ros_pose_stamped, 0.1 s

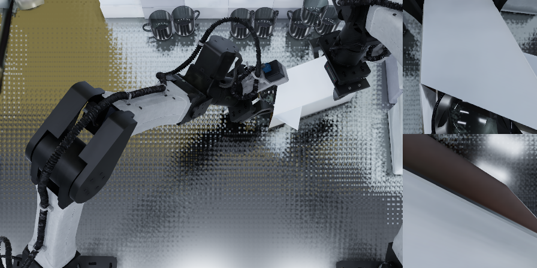R 399 -216 63, -4 7 -100, -94 -35 1, 86. L 361 -89 49, 16 -80 -57, -98 -19 -1, 51. Camera -9 16 852, 34 4 -94, 2 -100 -4
right_pose: {position: {x: 0.3992, y: -0.2160, z: 0.0630}, orientation: {x: -0.821, y: 0.569, z: 0.037, w: 0.019}}
right_gripper: {position: 0.0864}
left_pose: {position: {x: 0.3610, y: -0.0890, z: 0.0491}, orientation: {x: 0.682, y: -0.567, z: 0.360, w: 0.291}}
left_gripper: {position: 0.0506}

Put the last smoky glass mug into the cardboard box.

right_pose: {position: {x: 0.3992, y: -0.2161, z: 0.0630}, orientation: {x: -0.821, y: 0.569, z: 0.037, w: 0.019}}
right_gripper: {position: 0.0811}
left_pose: {position: {x: 0.3574, y: -0.0912, z: 0.0335}, orientation: {x: 0.687, y: -0.568, z: 0.343, w: 0.295}}
left_gripper: {position: 0.0449}
